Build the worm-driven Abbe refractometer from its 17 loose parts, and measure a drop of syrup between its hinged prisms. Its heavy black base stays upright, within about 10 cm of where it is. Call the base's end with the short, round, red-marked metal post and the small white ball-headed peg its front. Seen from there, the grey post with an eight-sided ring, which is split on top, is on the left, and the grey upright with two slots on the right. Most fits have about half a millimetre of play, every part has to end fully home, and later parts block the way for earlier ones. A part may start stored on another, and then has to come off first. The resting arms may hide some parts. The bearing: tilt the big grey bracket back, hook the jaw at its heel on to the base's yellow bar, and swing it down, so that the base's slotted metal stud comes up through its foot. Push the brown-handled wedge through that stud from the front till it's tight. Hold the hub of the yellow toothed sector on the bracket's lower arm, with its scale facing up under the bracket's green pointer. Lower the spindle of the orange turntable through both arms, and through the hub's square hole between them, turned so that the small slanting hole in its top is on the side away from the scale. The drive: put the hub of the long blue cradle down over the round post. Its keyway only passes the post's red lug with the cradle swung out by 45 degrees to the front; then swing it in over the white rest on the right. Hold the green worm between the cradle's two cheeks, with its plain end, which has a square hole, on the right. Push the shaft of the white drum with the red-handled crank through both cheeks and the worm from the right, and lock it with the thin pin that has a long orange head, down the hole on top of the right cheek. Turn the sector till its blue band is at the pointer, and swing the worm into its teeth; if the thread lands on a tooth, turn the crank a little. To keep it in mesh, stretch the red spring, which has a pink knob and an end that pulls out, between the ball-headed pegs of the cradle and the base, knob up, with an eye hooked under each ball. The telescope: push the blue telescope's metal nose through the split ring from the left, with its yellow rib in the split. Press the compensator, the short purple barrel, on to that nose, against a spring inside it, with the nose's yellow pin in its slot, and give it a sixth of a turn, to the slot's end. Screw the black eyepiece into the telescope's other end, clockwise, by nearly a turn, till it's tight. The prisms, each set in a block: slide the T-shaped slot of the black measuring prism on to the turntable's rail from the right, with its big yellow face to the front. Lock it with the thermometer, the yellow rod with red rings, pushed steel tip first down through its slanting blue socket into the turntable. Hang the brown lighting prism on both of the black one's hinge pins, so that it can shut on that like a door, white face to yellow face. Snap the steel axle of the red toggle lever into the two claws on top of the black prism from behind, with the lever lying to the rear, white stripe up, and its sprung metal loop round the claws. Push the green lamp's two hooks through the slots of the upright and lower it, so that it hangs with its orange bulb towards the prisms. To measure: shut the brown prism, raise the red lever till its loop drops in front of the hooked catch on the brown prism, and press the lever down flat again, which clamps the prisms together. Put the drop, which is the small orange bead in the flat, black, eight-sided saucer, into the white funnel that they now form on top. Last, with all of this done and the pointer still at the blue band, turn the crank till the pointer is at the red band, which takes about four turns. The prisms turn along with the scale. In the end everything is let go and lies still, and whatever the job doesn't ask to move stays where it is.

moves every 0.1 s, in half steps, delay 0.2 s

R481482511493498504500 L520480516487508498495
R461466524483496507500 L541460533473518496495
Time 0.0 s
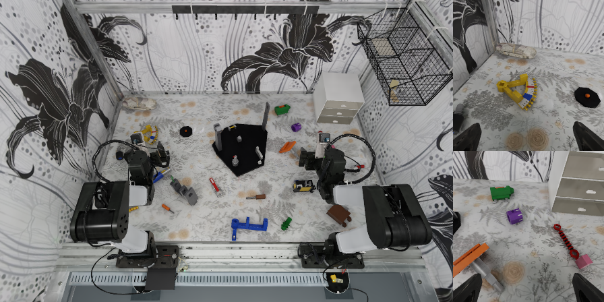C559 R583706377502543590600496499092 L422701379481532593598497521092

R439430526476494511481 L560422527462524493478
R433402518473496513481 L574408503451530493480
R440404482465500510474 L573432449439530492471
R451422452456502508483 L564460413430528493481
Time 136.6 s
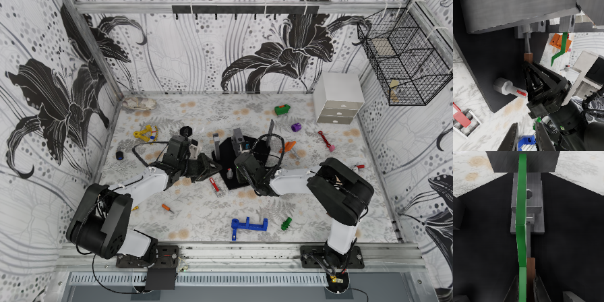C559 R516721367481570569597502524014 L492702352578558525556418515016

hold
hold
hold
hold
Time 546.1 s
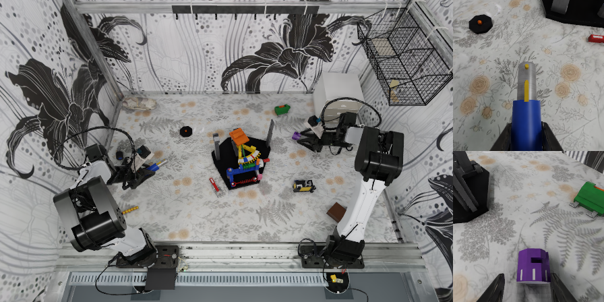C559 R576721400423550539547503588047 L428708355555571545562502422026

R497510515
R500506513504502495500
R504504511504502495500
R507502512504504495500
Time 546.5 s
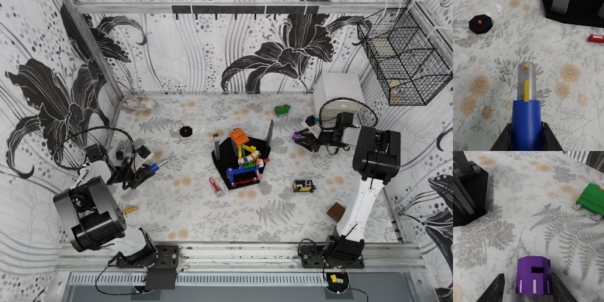C559 R574722401423550539547504588047 L428708355555571545562502422026

R506502511504504495500
R507500510504504495500
R507500508502502495500
R507500510502502495500
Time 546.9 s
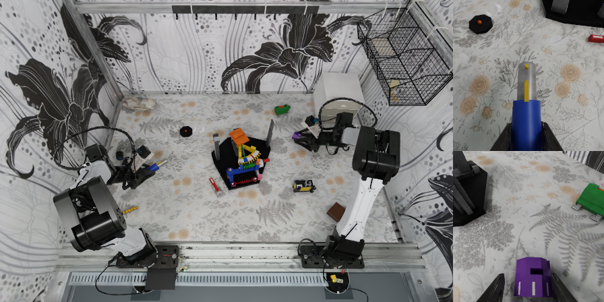C559 R574723401423550539547503588047 L428708355555571545562502422026

R507500510502502495500
R507498510502502495500
R507498512503502494500
R507498512504502495500
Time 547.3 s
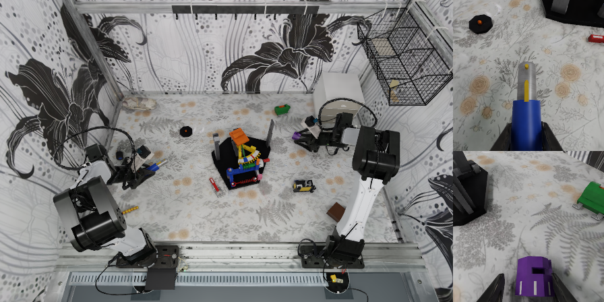C559 R574723401423550539547504588047 L428708355555571545562502422026

R507498512504502495500
R507496512504502495500
R507496512504502495500
R507496512504502495500
R507496512504502495500
R507496512504502495500
R507496512504502495500
R507496512504502495500
R507496512504502495500
R505498509
R505500504
hold
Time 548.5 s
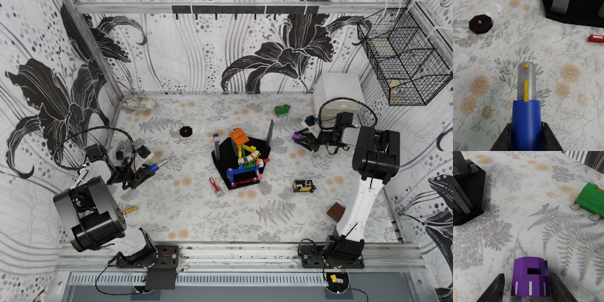C559 R575722402424550540548502588047 L428708355555571545562502422026

hold
R500500500499502498460
R500500500499502498460
R500500500500500500468
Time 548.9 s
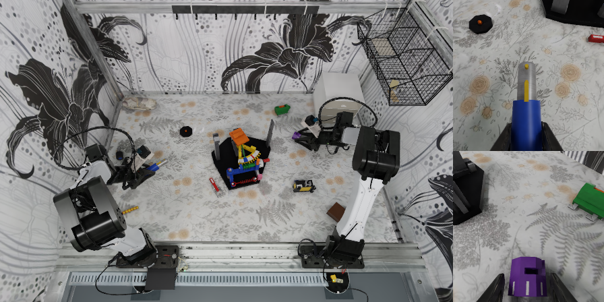C559 R575723402424551541548501588032 L428708355555571545562502422026

R499500498500500500468
R499500498500500500468
hold
hold
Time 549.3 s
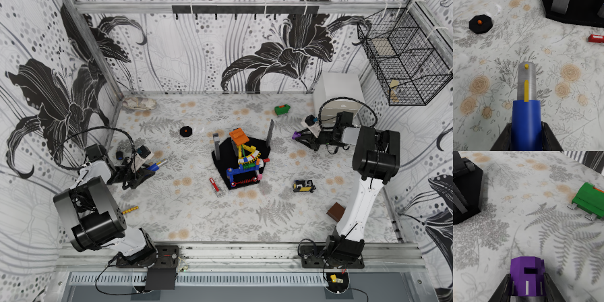C559 R575723403424551541548501588033 L428708355555571545562502422026

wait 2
R494470497 L502472504
R489442492 L504446507
R471402493510496497490 L525418525500514500490
R455362497522492495490 L551408536497526499490
R442340502537486493490 L583428544493538495490
R437344502545482491490 L598454542487542493490
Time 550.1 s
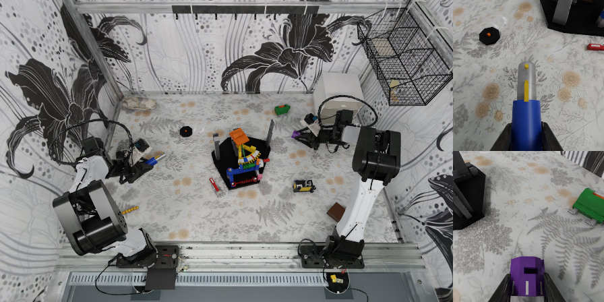C559 R572715403424551541546497589033 L430695361555570545558507419026

R438360499550478491490 L602484533483540493490
R438364499555476488490 L602492529485538494490
R433360498564474488490 L591498521488530495490
R427346496571472489490 L583504519491524496490
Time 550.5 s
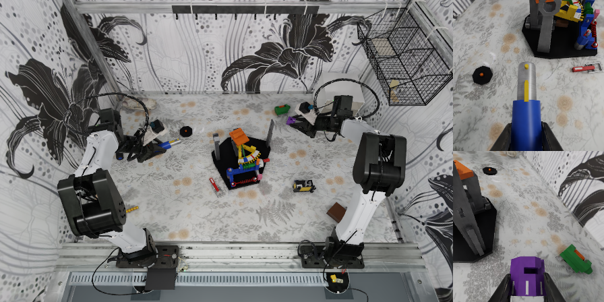C559 R561695403422545543536476590033 L446688369564571529537504407026

R422342490578468489490 L571514514491516496490
R416344484581466490490 L564520513491510496490
R406356474584464491490 L552524515494504497490
R397366465585462493490 L544524517
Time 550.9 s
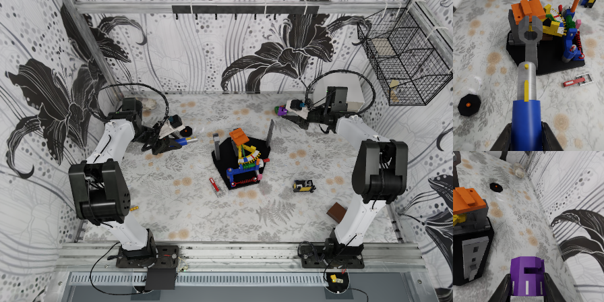C559 R549678402418537544521448583033 L459688371568571519525502403026

R387398455581458494490 L533522519
R381430449577458495490 L526524515
R392484447559462495490 L515526508
R403526451545466496490 L507528505493498499490
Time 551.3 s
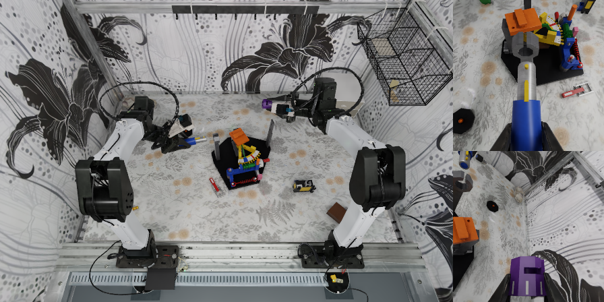C559 R530665397411526537503422562033 L465688373569570518524502403026

R426554460530474497490 L503528501493498499490
R441574471517480498490 L502528499494500501490
R457582476507486496490 L502526499
R464574476504490498490 L502524499
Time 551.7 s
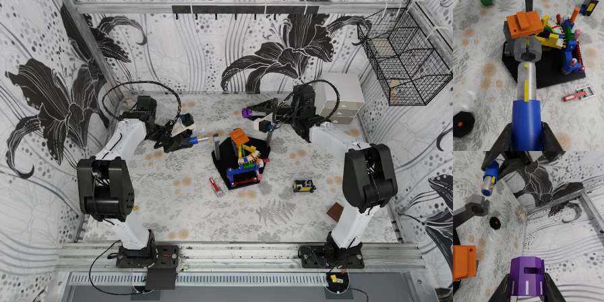C559 R515673390406524526492414550033 L466689374569570519525501403026

R470558478504494498490 L502524499
R472550479 L502524499
R475538484 L502524499
R476532486504502500490 L502526499
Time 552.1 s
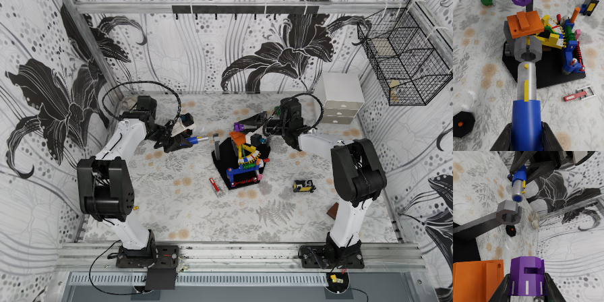C559 R509685385406526520487415551033 L466689374569570519525502403026

R479522491 L502522499
R483514493 L501516497
R490508499 L502508499
R498506501 L502508499
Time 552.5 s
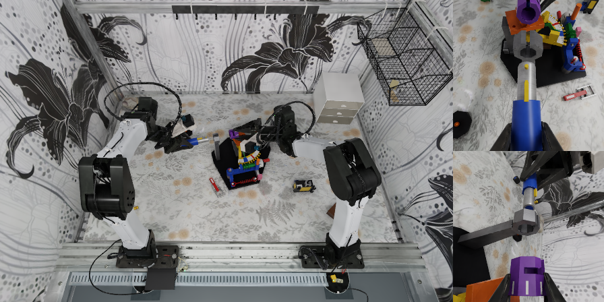C559 R505689382405526519487414550033 L466691374569571517525500403026

R502506504 L501508497
R504508503 L501508497
R503508501 L501508497
R503508501 L501508497
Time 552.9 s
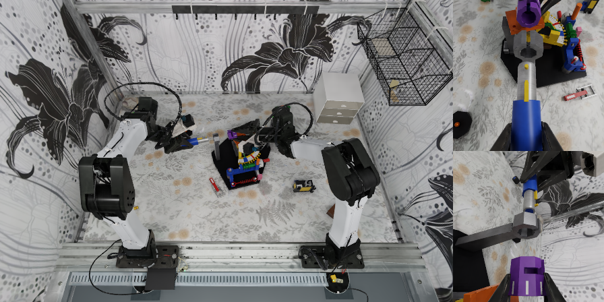C559 R504689382405525520487414549033 L466691374569570518525500403026

R503508501 L501508497
R503508501 L502506499
R503508501
R503508501
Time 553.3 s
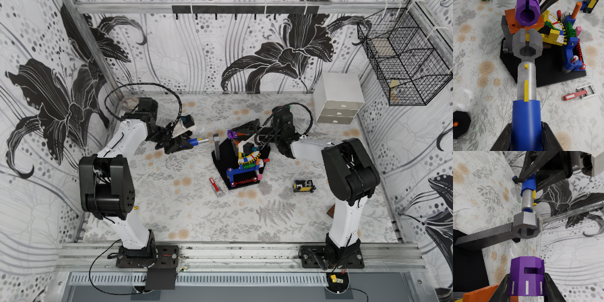C559 R504689382405525520487414549033 L466691374569571517525500403026

R502506499
hold
hold
hold
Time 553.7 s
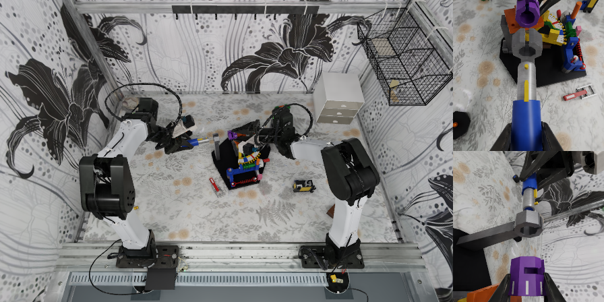C559 R505690382406526521488414550033 L466692374569571517524500403026

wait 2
L503500501
L505500502
L508500502
L508500502499500498490
L506500503
hold
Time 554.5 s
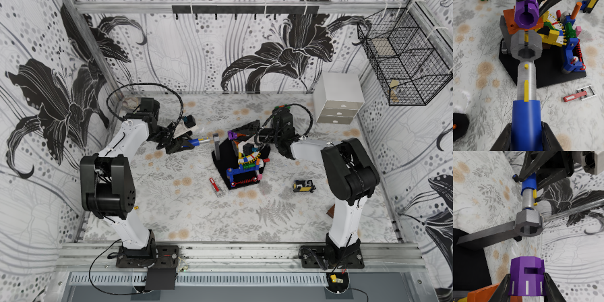C559 R505690382406526521488414550033 L468692374569571517524499403026

L501498502
L501496502
L501496502
L501496502
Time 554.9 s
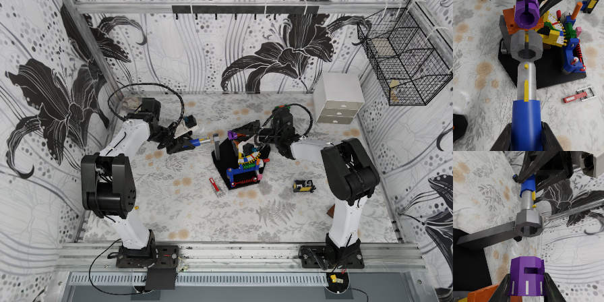C559 R505690382406526521488414550033 L468692374569571516525499403026

L501496502
L501496502
L501496502
L501496502
L501496502
L501496502
L501496502
L501496502
L501496502
L505496502
L511496503503500496490
L511496503
L508498502
L504498498
L503500496
L503500496
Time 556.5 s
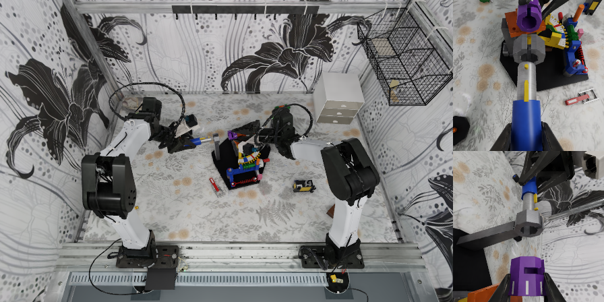C559 R505690382406526521488414550033 L469692375569570518525500403026

L503500496
L504500495
L503500496
L503500496
L503500496
L504500495
L503500494
L502500495
L502500495
L503500494
L503500494
L503500494
L502500495
L503500494
L503500496
L503500496
L503500496
L503500496
L503500496
L503500496
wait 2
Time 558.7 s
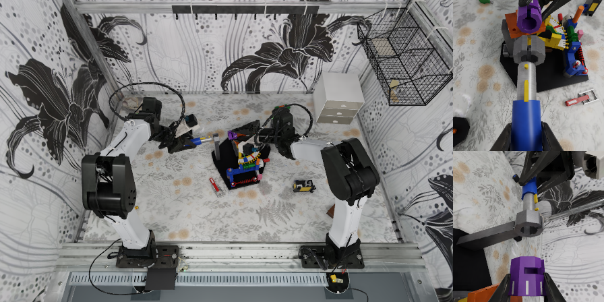C559 R505690382406526521488414550033 L469692375570570517525499403026

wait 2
L504498500
L509498500
L507498501
L504498503
hold
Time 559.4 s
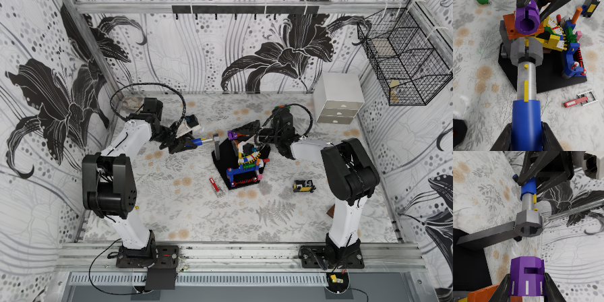C559 R505690382406526521488414550033 L470692374570569516524499403026

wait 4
L501498502
L502498504
L504498503
L506498503
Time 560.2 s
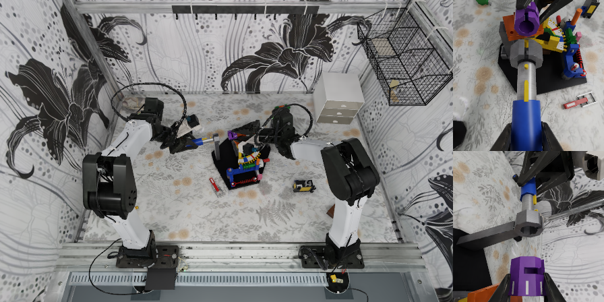C559 R505690382406526521488414550033 L470692375570569517524499403026

L506498503
L505498504
L502498504
hold
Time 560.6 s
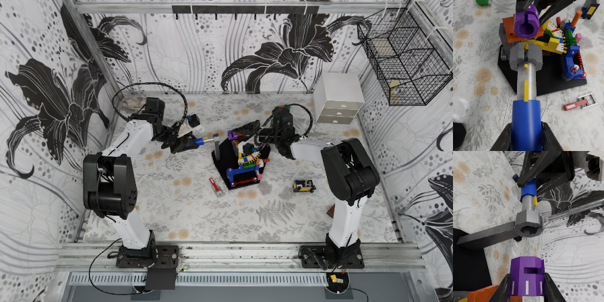C559 R505690382406526521488414550033 L471692375570569517524499403026

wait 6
L506500503
L511500503499502503490
L514500504
L515500503
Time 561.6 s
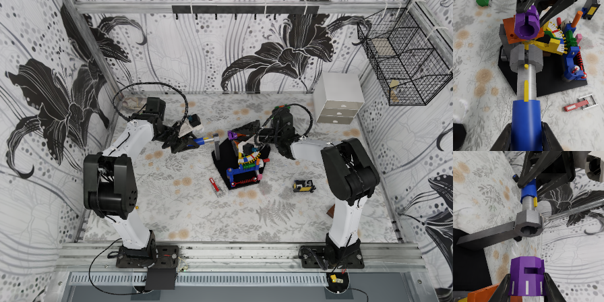C559 R505690382406526521488414550033 L472692375570569517524499403026

L511502503
L505502502
L503502501
hold
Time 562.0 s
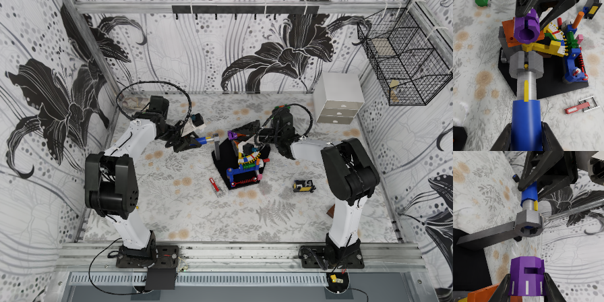C559 R505690382406526521488414550033 L474692375569570517524500403026

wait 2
L507502501
L513502502
L515502503
L515502503
L515502503499500498490
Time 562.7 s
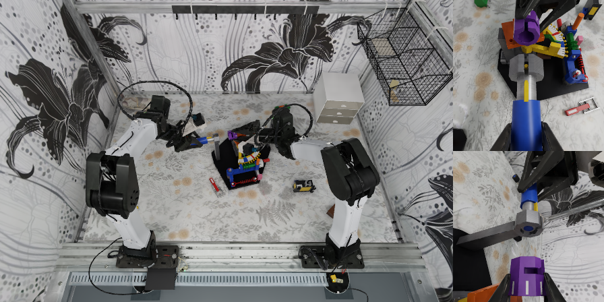C559 R505690382406526521488414550033 L475692376569570516524499403026

L515502503
L511502503
L505500502
L503500501
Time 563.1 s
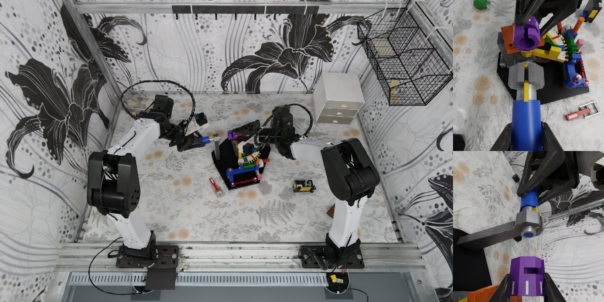C559 R505690382406526521488414550033 L477692376570570516523499403026

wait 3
L505500502
L510502501
L514500504
L515500503
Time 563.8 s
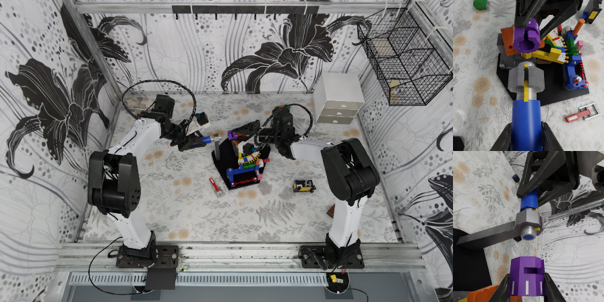C559 R505690382406526521488414550033 L478692376570570516524499403026

L515500503
L514500504
L510500501
L505500502
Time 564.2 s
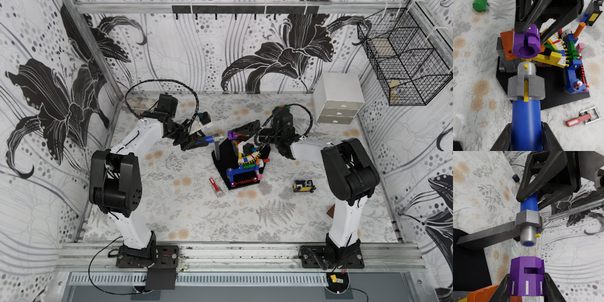C559 R505690382406526521488414550033 L480692377570570516524498403026

L505502502
L505500502
L505500502
L505500502
L505500502
L505500502
L505500502
L504500503
L504500503
L504500503
L504500503
L504500503
L504500503
R495500498 L504500503
R489500497 L504500503
R489498497 L504500503
R494498501 L504500503
